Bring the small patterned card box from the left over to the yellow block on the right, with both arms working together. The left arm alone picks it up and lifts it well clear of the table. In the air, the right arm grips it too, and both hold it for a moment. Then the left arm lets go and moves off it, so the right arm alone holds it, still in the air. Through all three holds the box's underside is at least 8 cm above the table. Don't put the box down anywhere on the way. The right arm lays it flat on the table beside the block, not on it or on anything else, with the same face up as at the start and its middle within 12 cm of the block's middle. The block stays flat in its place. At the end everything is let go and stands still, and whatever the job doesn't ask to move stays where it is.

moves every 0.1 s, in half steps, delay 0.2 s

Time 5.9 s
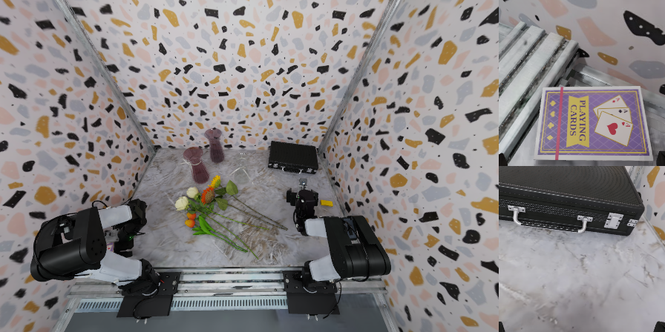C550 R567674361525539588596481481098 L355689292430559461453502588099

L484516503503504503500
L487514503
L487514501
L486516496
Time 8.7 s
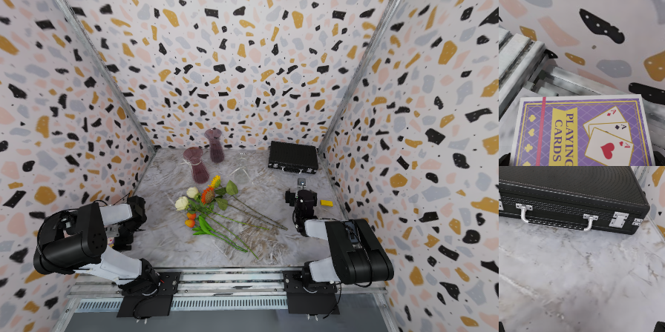C550 R565673360523541588597481483098 L352689300426559468459498591088

R481482493485500510500 L535442546490528504500
R481486490482500510500 L538438546491530505500
R478494487478500511500 L542434548492532507500
R474492488479498513500 L542436548492532507500
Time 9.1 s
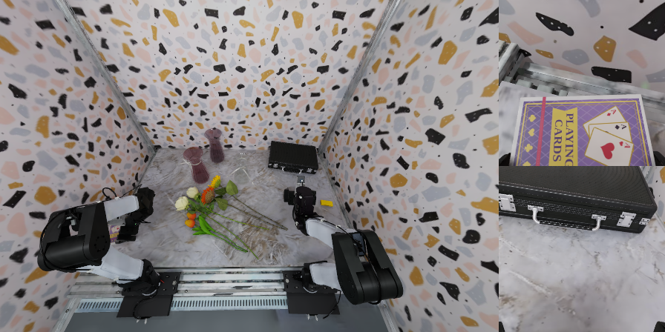C550 R562670359521546586598484485098 L358683310422558476472501596088

R472488487479498516500 L550438544492532507500
R471488485479496516500 L557440540492534507500
R474488486479496513500 L557444535492532507500
R471488485479496513500 L565446528494532508500
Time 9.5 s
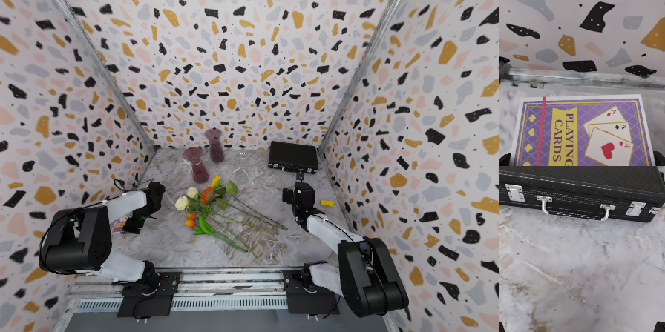C550 R559668358518555582598487487098 L365676318418556489489504599088

R470488484478496514500 L571448526495532510500
R471486485481496514500 L570452521497530508500
R473484484481496514500 L573458516498530510500
R471482483481496514500 L575462509498530510500
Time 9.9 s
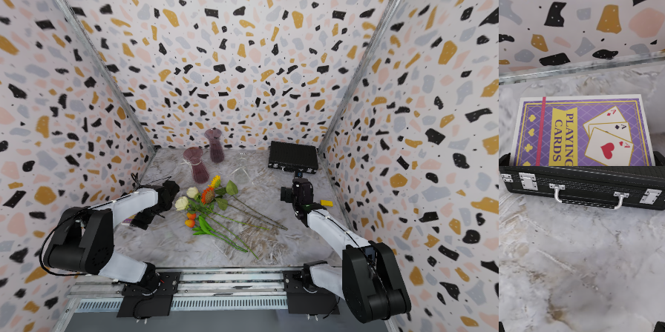C550 R555667357513563576599491490098 L377672324416554504509508599088

R470482484481496514500 L573466507497530508500
R470480484481496514500 L576470505497530508500
R471482483481496514500 L578474503498528510500
R471484483481498514500 L578478501496528511500
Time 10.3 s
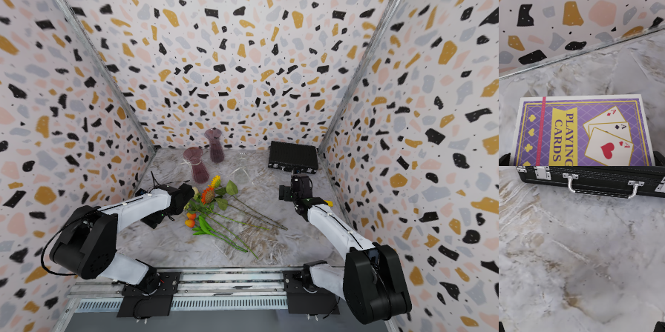C550 R552665356508570571600496492098 L390669327417552519527510596088

R470486481478496514500 L578478501496528511500
R470488481478496514500 L577476499496528511500
R470492481477496513500 L574476499498528513500
R470494478475496514500 L577476499498530513500
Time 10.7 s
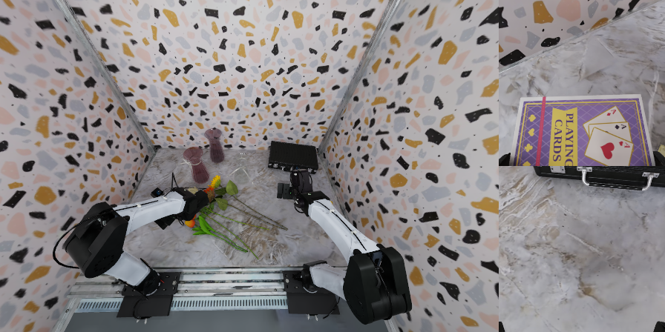C550 R548661355503575566600502494098 L404668328420550532543512589088

R469494480475496514500 L579476499498530513500
R472492480477496513500 L578476501498530513500
R472490480477496513500 L579476502498530513500
R470490478475496514500 L578478501498530515500
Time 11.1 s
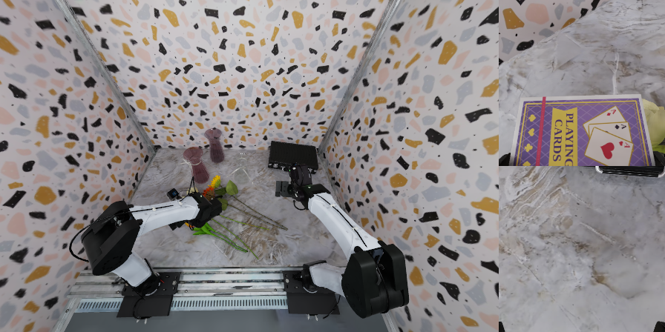C550 R545659354498581559600506495098 L418667329425547546558515580088

R470490478475496514500 L578476501498530515500
R470490478475496514500 L581476501498532515500
R469492477475496514500 L581476501498534515500
R469492477477496513500 L579476502496534517500
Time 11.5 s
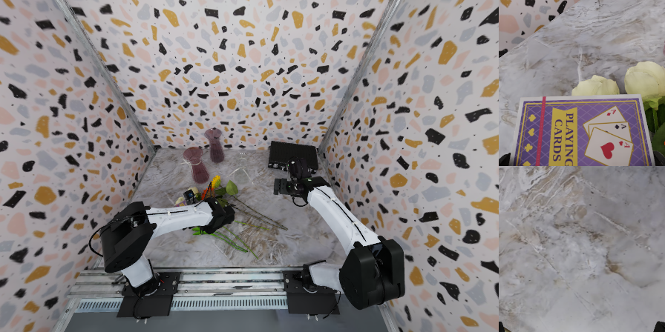C550 R541656353492585552599512496098 L432666330432545558570517569088

R468490475477496513500 L582478502497534518500
R470488475475496514500 L586478504497536518500
R470488475475496514500 L588480506499536517500
R470488475475496514500 L590480506500536516500
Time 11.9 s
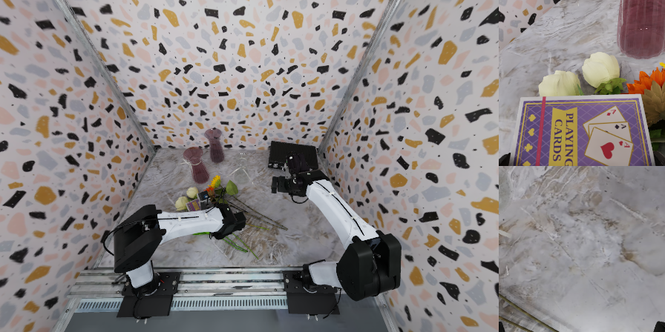C550 R537655351486589544599517497098 L445665331440542568580521556088

R472490474474496513500 L594480507502536514500
R469488474474496513500 L597480508502536514500
R469488474474496513500 L599480506505536514500
R469488471474496513500 L600480508505538514500
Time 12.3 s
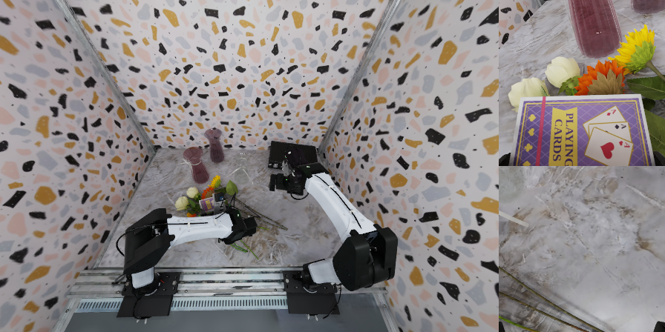C550 R534652350480591536597522497098 L459664331451539578587527541088

R471488470474496513500 L600482508505538514500
R471488470474496513500 L603480508506538513500
R469486471474496513500 L609480508506536510500
R469486471474496513500 L613478507506538510500
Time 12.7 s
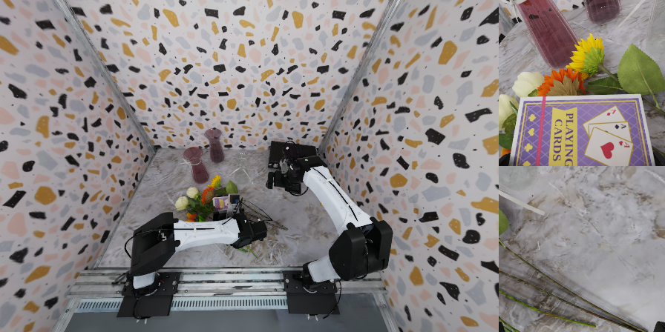C550 R530650349475593528596527497098 L473664332463537586591532525088

R478492474478496511500 L585480505507528508500
R478492472478496511500 L586478507508528506500
R476490473477496510500 L593478506508528506500
R475486477475496511500 L603478505510532505500
